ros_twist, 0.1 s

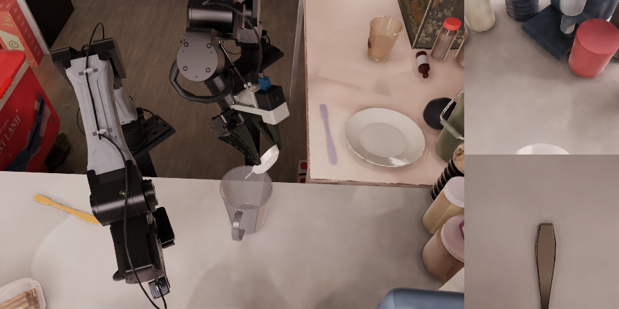R 299 -375 73, -16 6 -98, -37 -93 0, 46. L 408 -167 275, 78 -7 -63, -7 -100 3, 46. Camera 670 -468 777, -47 41 -79, 70 71 -4

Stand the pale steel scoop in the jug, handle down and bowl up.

right_twist: {linear: {x: 0.000, y: 0.000, z: 0.000}, angular: {x: 0.00, y: 0.00, z: 0.00}}
right_gripper: {position: 0.046}
left_twist: {linear: {x: -0.004, y: -0.018, z: 0.000}, angular: {x: 0.07, y: -0.06, z: -0.07}}
left_gripper: {position: 0.001}
